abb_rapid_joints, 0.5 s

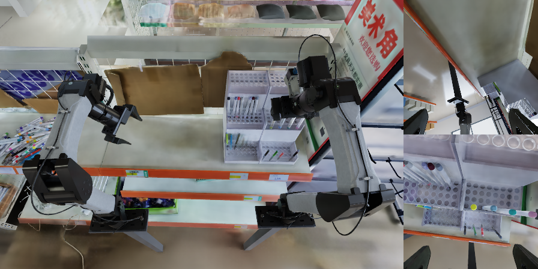R joints 6 72 93 -83 1 1, 262 -284 311, 48 3 -88, 8 -100 0, 92. L joints 2 84 85 -87 30 -63, 253 234 235, 8 -50 -86, 88 -37 29, 91. Camera -195 -2 888, 54 0 -84, -2 -100 -1
T_ROB_R: MoveAbsJ [6.2,72.1,93.5,-82.5,1.1,1.4], vmax, fine, tool0;
T_ROB_R: g_MoveTo 91.6;
T_ROB_L: MoveAbsJ [1.9,83.9,84.6,-87.0,30.0,-62.7], vmax, fine, tool0;
T_ROB_L: g_MoveTo 91.1;

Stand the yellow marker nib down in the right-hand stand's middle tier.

Stop;
